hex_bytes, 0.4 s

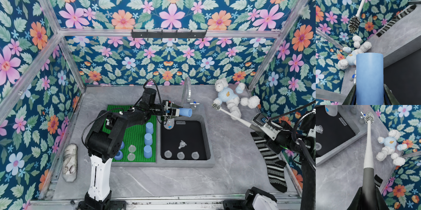R 403 568 340, -17 69 71, 63 -48 62, 19. L 120 687 522, 97 24 8, -9 64 -76, 38. Camera 856, 1 77 63, 100 -1 0

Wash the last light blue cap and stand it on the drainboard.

6E58588877E78009F9FFF800800800800800800B5E
